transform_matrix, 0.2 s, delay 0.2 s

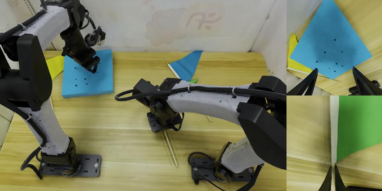R 137 -59 21, -2 -4 -100, 32 -95 3, 5. L 351 235 83, -1 -2 -100, -60 -80 2, 79. Camera -78 -5 715, 44 3 -90, 3 -100 -1
right matrix: 0.947 0.320 -0.019 0.137 0.319 -0.947 -0.042 -0.059 -0.031 0.034 -0.999 0.021; gripper: 0.005
left matrix: 0.802 -0.598 -0.014 0.351 -0.598 -0.801 -0.019 0.235 0.000 0.024 -1.000 0.083; gripper: 0.079

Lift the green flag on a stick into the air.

right matrix: 0.972 0.236 0.001 0.150 0.236 -0.972 -0.003 -0.070 0.000 0.003 -1.000 0.075; gripper: 0.000
left matrix: 0.779 -0.627 -0.012 0.356 -0.627 -0.779 0.004 0.236 -0.012 0.004 -1.000 0.089; gripper: 0.080
